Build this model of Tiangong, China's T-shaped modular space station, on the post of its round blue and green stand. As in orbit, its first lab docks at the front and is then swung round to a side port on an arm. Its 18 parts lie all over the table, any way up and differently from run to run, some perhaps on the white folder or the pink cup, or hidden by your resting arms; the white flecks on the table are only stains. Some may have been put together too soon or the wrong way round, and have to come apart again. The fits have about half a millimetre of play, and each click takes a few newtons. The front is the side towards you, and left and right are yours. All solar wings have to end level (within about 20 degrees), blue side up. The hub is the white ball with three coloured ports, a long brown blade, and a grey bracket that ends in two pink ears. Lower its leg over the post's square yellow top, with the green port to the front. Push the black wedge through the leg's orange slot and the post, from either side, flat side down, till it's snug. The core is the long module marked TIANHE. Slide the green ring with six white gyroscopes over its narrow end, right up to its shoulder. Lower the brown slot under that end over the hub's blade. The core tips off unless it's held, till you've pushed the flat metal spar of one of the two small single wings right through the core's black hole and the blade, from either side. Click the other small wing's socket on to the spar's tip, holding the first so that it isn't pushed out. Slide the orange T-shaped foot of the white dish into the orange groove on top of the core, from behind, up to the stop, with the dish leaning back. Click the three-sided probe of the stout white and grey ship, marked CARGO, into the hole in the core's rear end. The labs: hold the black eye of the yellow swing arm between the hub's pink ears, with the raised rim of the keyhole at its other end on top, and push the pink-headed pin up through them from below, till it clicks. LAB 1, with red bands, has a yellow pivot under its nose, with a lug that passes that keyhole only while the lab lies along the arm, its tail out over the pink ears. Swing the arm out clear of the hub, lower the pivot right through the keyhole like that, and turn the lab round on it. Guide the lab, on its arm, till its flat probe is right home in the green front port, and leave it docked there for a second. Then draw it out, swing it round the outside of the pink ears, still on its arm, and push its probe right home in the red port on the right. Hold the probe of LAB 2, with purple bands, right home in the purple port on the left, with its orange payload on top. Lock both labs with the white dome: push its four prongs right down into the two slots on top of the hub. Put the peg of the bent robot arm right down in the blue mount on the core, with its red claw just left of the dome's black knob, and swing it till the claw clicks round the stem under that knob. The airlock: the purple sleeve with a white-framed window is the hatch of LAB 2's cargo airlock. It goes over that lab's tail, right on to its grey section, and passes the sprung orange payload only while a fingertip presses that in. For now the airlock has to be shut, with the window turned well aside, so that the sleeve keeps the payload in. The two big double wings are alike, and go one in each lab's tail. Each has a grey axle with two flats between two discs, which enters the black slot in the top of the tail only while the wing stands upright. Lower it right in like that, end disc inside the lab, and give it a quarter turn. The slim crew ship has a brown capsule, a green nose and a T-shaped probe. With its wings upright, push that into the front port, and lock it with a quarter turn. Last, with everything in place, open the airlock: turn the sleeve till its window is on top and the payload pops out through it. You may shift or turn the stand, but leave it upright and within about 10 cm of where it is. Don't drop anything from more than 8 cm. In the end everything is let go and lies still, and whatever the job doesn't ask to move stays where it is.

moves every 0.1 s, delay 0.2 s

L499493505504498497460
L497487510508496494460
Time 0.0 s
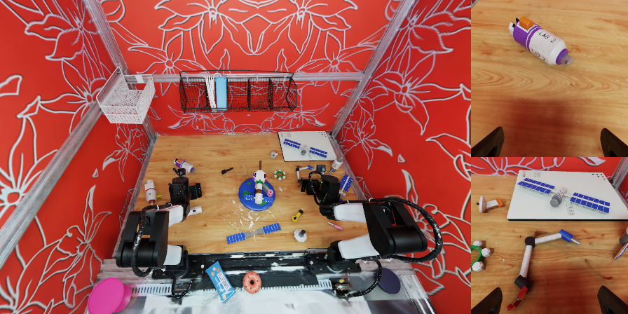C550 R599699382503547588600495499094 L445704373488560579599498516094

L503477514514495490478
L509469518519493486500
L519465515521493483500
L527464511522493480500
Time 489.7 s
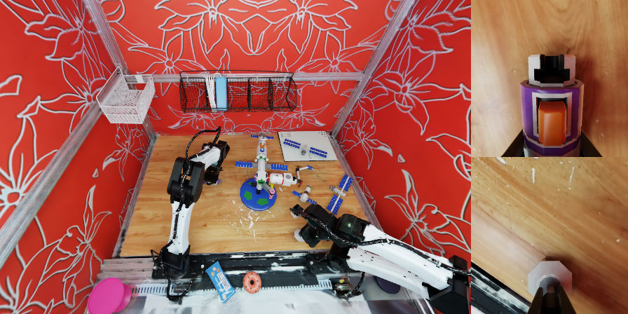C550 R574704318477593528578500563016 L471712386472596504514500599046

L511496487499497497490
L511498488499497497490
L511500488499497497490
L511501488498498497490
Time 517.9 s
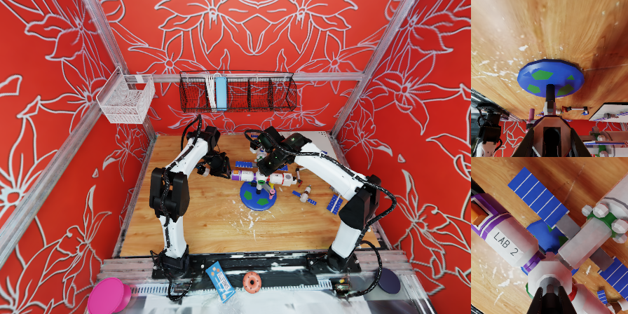C550 R533668371476593528577501563016 L498680373552585495508502600033

R500504501
R500504501
R500504501
R501504501
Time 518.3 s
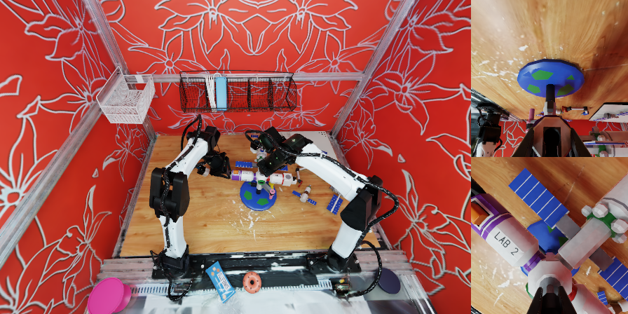C550 R533668371475592529577501563016 L498680373552585495508502600033

R501504501
R500504501
R500504501
R500504501
R500504501
R499501500
R499499499500500500490 L500501500
R499499499500500500514 L500501500500500500514
R500499500500500500512 L500501500500500500512
R500499500500500500510 L500501500500500500511
R500498498 L496502496
R500498497 L496501496
R500499497 L496501496
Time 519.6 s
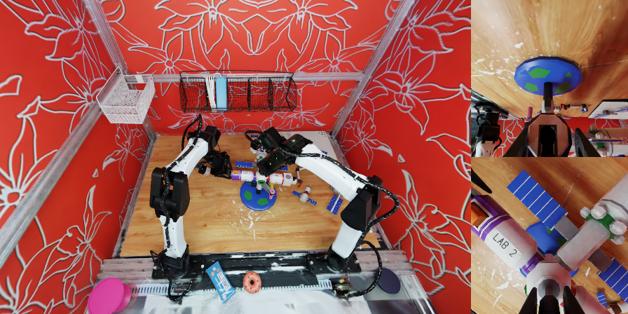C550 R533668371475592530578501563026 L499679374554584496508500600044

R500499497 L496501496
R500498497 L496501496
R502491495 L491494497
R504484493 L486487498
R503474491500498501500 L481479499499499500500
R502467489501497501500 L478471502500500499500
R496471491500492501500 L479475503500500493500
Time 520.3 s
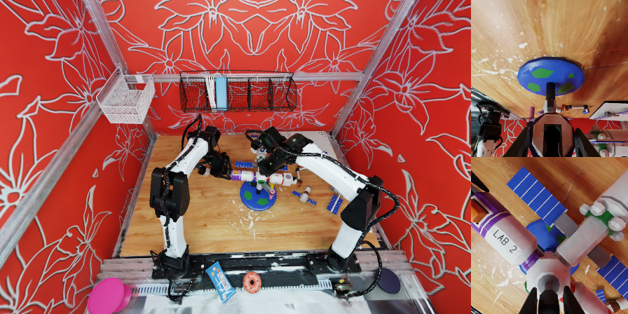C550 R534667371476593529578500563026 L498679373553585494508502600044

R489476493500487501500 L483481501499501487500
R478487496499481501500 L489493498498502481525
R469500499498476501500 L493498497498503476525
R464508500497473501500 L496502496498503473513
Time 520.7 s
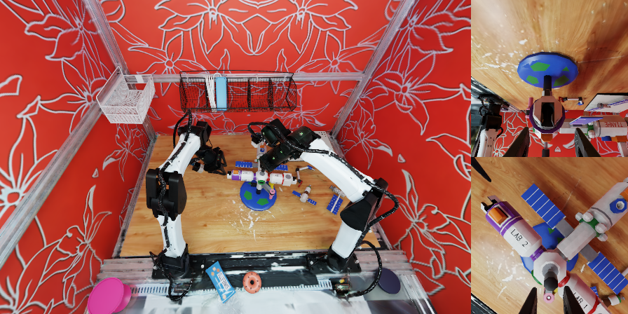C550 R533657370472591531574500567026 L493672374559581496506501600050

R463509500498471502500 L498499499500503471500
R462505500500470504500 L499498501500502470500
R462503499501470505500 L499499501500502469500
R462503497501470506500 L500498501500501469500
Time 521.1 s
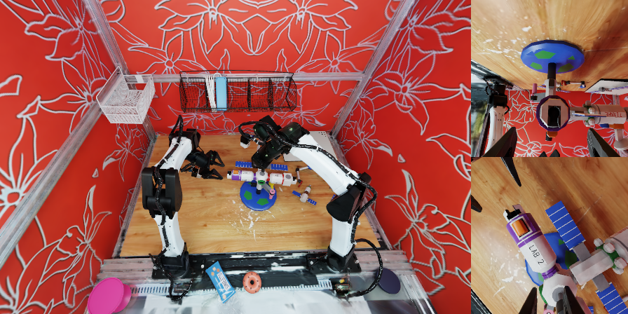C550 R523659373465591523557501582026 L490674373576564492507504600068

R464504496501471506500 L500497501501500470500
R473504494500477504500 L500494500501500477500
R477505493500479504474 L505493498501500482500
R480505492500482504474 L509492498500499485500
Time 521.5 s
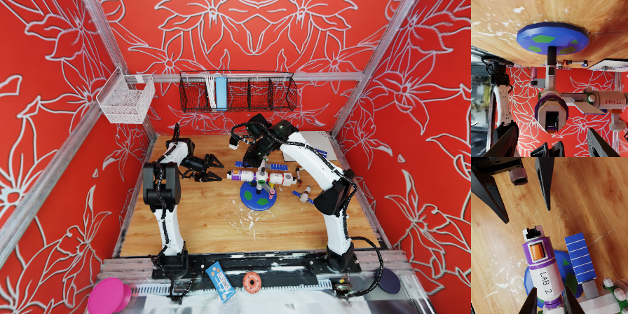C550 R513660375457589515534501594026 L490677373590542491509503600068

R480506492500483504490 L510494497499499487500
R483505493500486504500 L508496498499499490500
R485506494499489504500 L505497500500499493500
R488506495499492504500 L503496500500500495500
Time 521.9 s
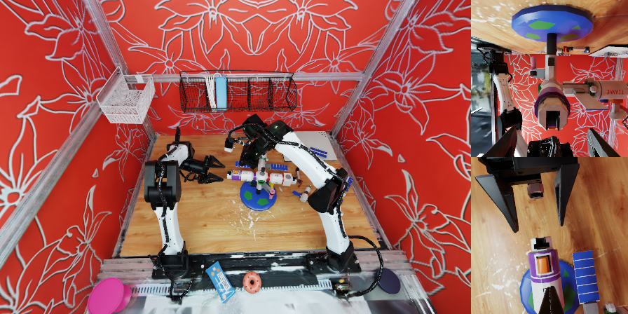C550 R509662374453588509520500598000 L491677373595531491509502600068

R489508496499493503500 L501496501500499496500
R489511496499494503500 L501497500500499497500
R489511496499494503500 L501496500
R490509496499495503500 L501497500
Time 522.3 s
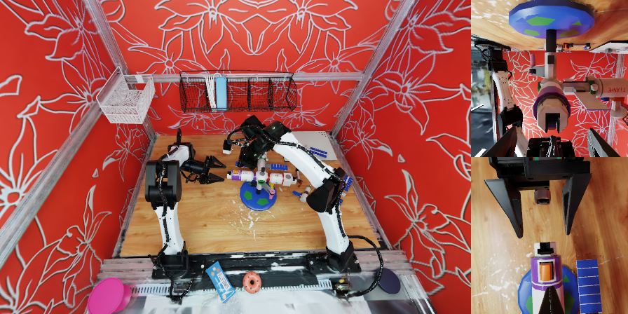C550 R507664374452587507514500599000 L492677373596528492508501600068

R490502496500495504500 L500497500
R491498496500496504500 L500498499
R492497495500496504500
R493497494499497503500
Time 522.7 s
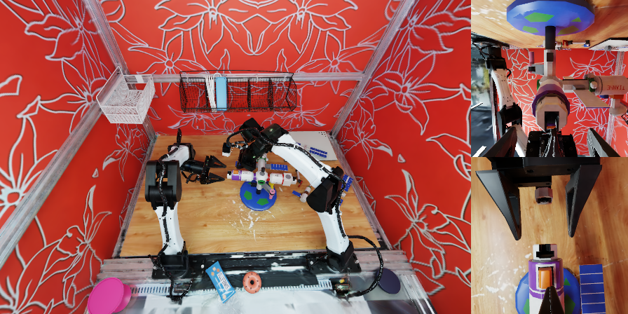C550 R506667374452587506512500599000 L493676373596526492508501600068

R494498494499497503500
R495497495499497502500
R496498496
R498497498
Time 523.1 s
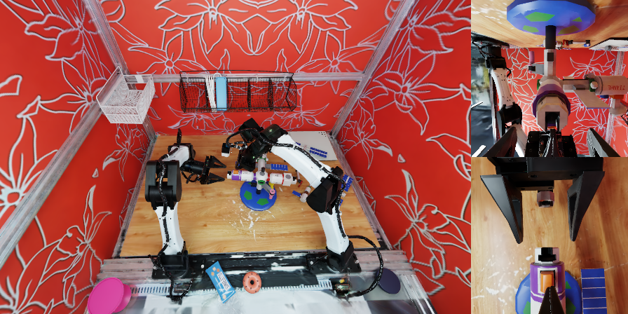C550 R505667374450587505511501599000 L493676373596526492508501600068

R499498499
R500498500
R501498501
hold
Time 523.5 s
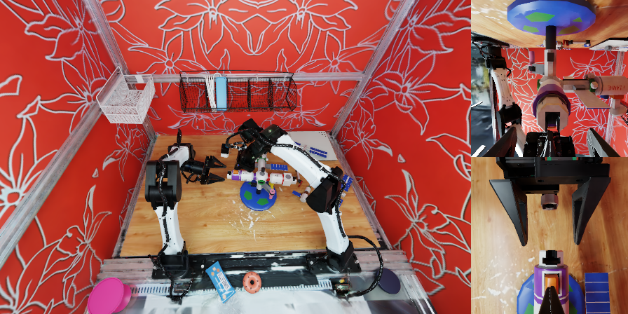C550 R504667373449586503509501600000 L493676373596526492508501600068

hold
R501504500
R501504500
R501504500
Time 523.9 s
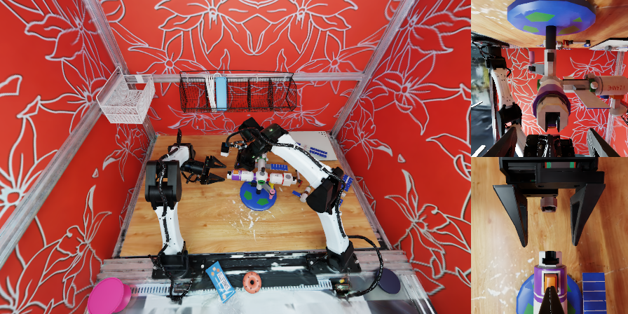C550 R504665373448586504509501600000 L493676373596526492508501600068

R501504501
R500504501
R500503501
R500503501
R500502501
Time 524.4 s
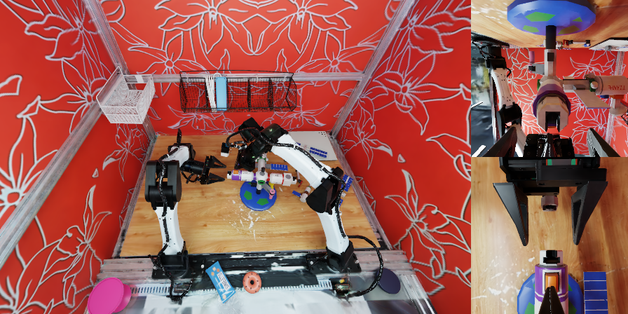C550 R504666373449586504509501600000 L493676373596526492508501600068

hold
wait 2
L509503500
L517504499500501500500
L520504500
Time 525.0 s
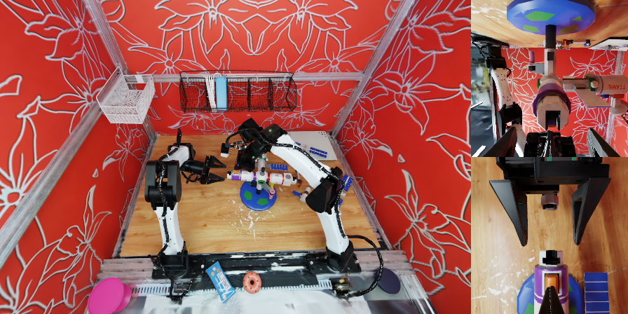C550 R504666373449586503509501600000 L493676373596526492508501600068

L520503502
L516503504
L514502505501499498500
L511500506
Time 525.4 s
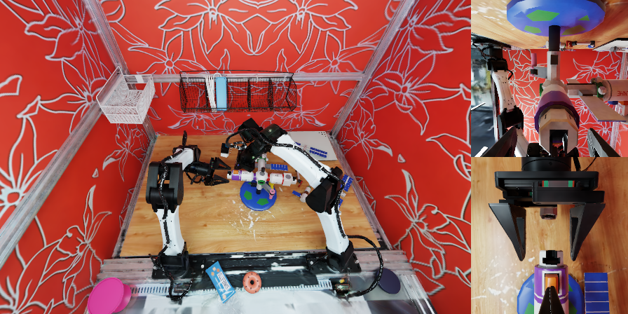C550 R504666373449586503509501600000 L498678371596527490510501600068

L510499505
L510499504
L511499502
L512498502
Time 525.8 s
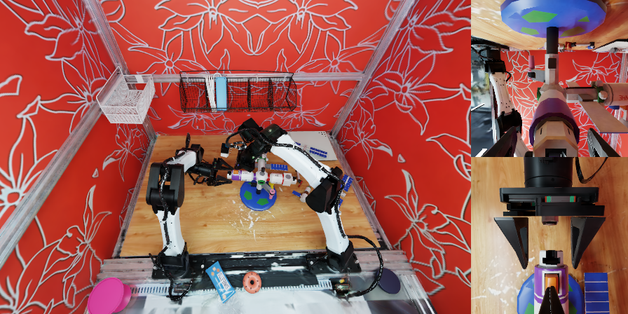C550 R504666373449586503509501600000 L501679372596527491509500600068

L510498503
L507497504
L504497504
L503497503
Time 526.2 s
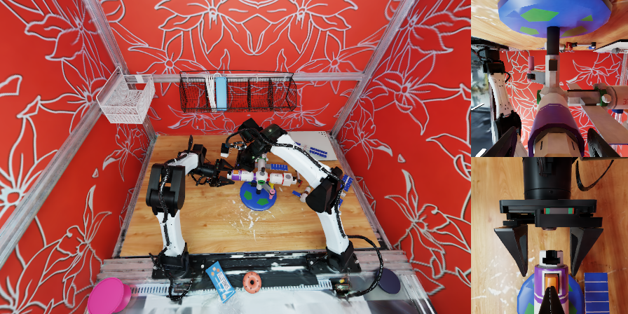C550 R504666373449586503509501600000 L504680372596527491509501600068

L503497502
L503497501
L502497501
L502497500
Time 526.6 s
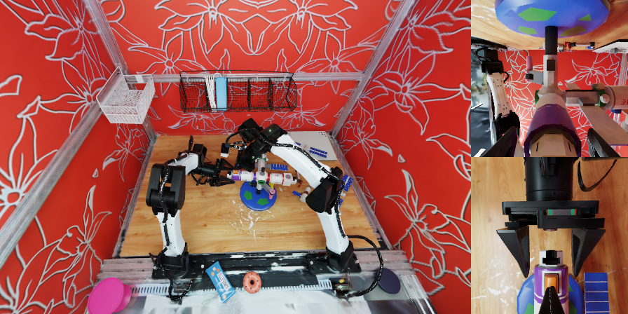C550 R504666373449586503509501600000 L504680372596526492508501600068

L501498500
hold
L500499500500500500460
L500500500500500500460
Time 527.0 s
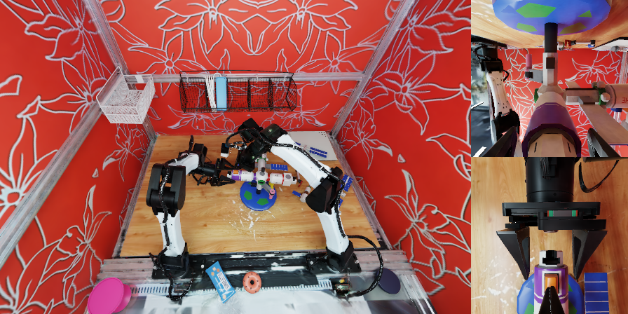C550 R504666373449586503509501600000 L505679372596525491509501600068

L500500500500500500460
L500500500500500500460
L500500500500500500460
L500500500500500500460
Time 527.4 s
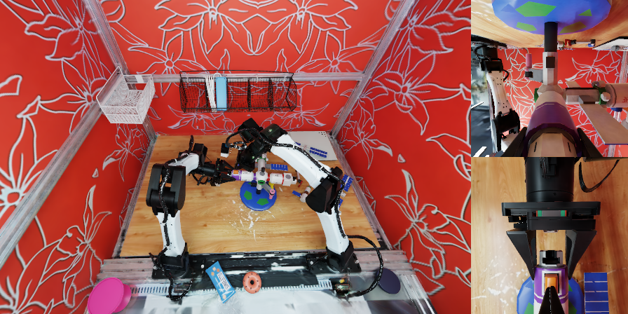C550 R504666373449586503509501600000 L505679372596525491509501600046

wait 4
R500503500
R501506500
R501508502500501501500
R502510503
R502504503
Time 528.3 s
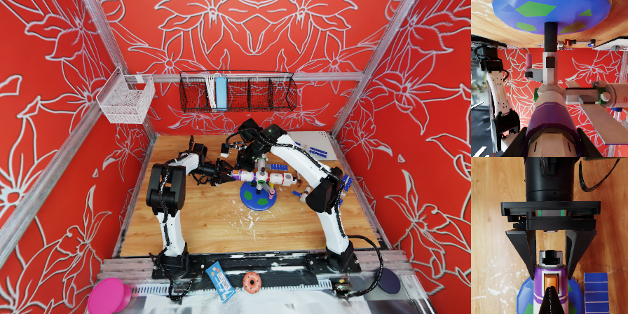C550 R504667373450586503509502600000 L505679372596525491509501600046

R500495502502501503500
R500492501502501503500
R501490500502501503500
R502491499
